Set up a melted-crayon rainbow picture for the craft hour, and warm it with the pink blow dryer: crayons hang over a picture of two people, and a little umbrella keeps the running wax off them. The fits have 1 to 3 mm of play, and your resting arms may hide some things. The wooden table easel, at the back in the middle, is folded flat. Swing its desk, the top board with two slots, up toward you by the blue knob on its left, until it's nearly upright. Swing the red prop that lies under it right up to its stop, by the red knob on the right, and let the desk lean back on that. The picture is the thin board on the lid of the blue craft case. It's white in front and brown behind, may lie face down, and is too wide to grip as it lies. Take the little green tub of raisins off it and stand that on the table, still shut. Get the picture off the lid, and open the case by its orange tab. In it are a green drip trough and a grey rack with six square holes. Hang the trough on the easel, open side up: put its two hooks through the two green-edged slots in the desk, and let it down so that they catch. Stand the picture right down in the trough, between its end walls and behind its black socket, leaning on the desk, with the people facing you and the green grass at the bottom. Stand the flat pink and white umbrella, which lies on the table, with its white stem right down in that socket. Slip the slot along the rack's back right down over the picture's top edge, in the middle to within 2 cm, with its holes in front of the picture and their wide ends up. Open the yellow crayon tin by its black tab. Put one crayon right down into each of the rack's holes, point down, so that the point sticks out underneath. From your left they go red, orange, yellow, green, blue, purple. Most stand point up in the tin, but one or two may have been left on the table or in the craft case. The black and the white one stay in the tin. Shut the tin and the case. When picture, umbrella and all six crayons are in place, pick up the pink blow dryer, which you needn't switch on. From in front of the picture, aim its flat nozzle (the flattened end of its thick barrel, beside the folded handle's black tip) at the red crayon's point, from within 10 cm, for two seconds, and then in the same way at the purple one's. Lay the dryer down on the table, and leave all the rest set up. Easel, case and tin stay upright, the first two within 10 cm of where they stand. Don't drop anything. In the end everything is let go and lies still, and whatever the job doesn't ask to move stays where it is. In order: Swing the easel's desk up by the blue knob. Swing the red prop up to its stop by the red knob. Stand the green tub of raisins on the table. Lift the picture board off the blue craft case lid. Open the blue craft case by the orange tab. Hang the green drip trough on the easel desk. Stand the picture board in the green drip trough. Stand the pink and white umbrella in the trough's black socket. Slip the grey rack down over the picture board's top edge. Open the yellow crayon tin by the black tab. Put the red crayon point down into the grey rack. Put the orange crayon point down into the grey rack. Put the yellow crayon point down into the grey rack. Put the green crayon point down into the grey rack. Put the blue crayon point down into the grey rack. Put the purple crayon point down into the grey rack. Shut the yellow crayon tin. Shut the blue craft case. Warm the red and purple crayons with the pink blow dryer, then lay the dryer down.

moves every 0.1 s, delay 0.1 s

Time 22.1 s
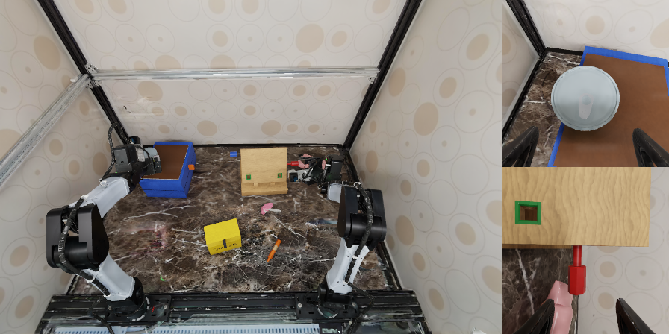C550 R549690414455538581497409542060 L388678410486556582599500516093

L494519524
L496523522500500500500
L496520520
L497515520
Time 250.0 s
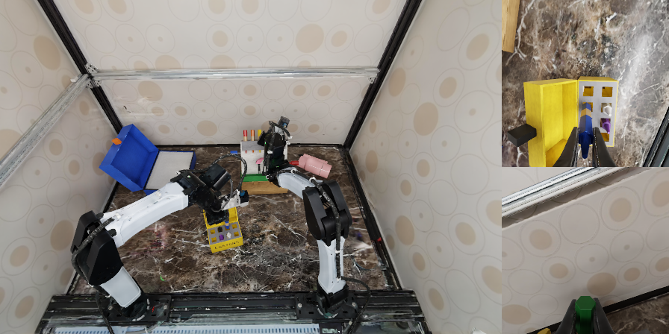C550 R516651433509502600594534491015 L474684347533594510526501404013

R495513501487493491490 L495465494
R494512500487493492490 L495470494
R494513501486492491490 L495479494
R494511502485492490490 L495486494
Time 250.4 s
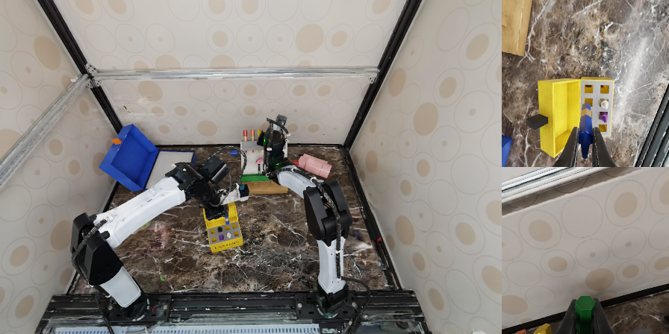C550 R515652434507508599596528491015 L474677347533594510526501404013

R494511502484491488490 L496490495
R494511502484491488490 L497490496
R494511502484491488490 L498489497
R494511502484491488490 L498489497
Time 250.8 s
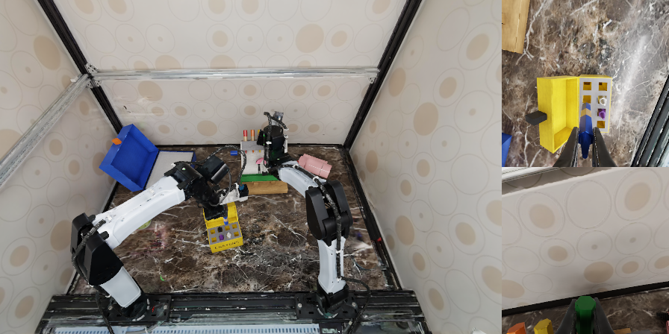C550 R514654435502518598598518494015 L474676347532594509526500404013

R494511503485492488490 L498490498
R494511503485492488490 L499492498
R494511503485492489490 L499493499
R494511503485492489490 L500495500
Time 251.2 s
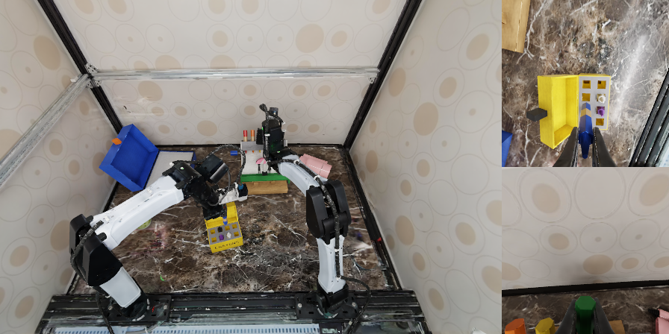C550 R512655436499529596600507499015 L473674346533594509526500404013

R496510501488493492490 L500498500
R498509499491495495490
R500507497494496498490
R501504499496497499490
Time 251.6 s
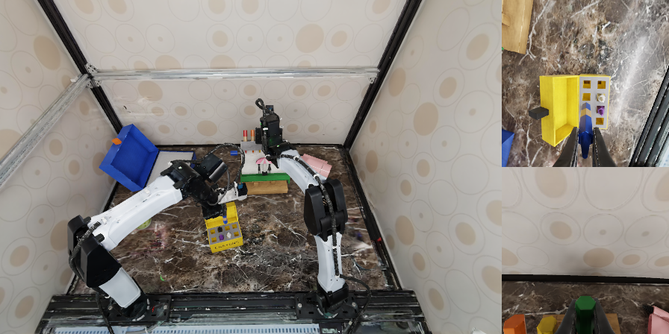C550 R510657436497538592600500503015 L473673346533594510526501404013

R501500500497498500490
hold
R502498501
R501498501
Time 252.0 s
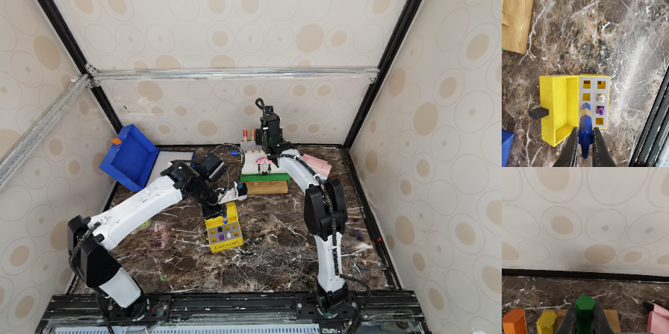C550 R510658436496540591600500505015 L473673346533594510526501404013

hold
hold
hold
hold
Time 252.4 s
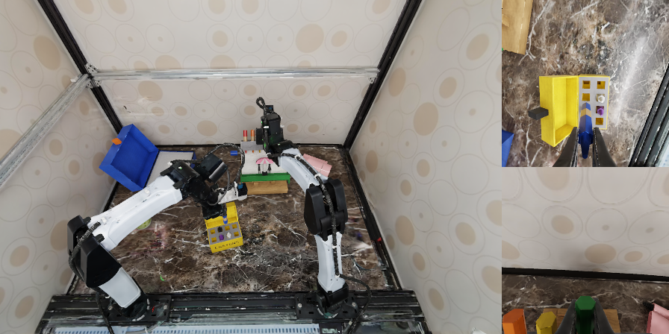C550 R510658436495541591600500506015 L473673346534594510526501404013

hold
hold
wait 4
R500502498 L500493505504496495490
R499504497 L498487509507492490490
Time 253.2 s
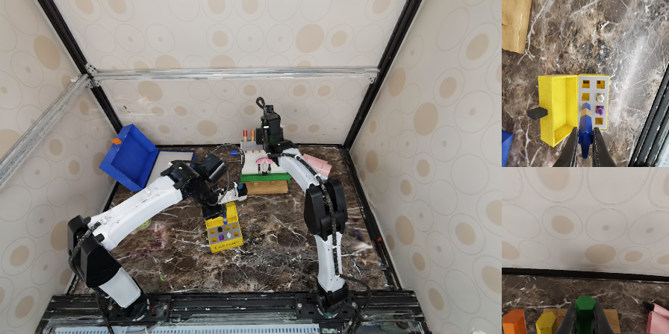C550 R510658436495541591600500506015 L473674346534594510526501403013

R498506495501500500490 L498479512510489485490
R498509494 L499473517512486482490
R498509492 L502471520513485480490
R499506492 L504473522513484479490
